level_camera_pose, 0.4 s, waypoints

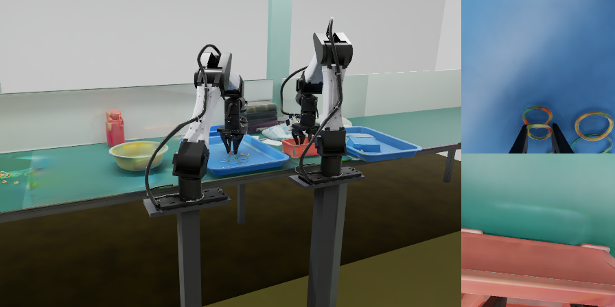R 285 432 1449, -2 100 3, 86 1 51, 55. L 5 440 1426, 1 100 -1, 90 -1 -43, 21. Camera 455, 0 30 95, 100 0 0
R571608612498600503586501551055 L501610607501600499590499457021

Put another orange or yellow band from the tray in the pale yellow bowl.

R569593615494597525585492553056 L499597607502599512592503460016
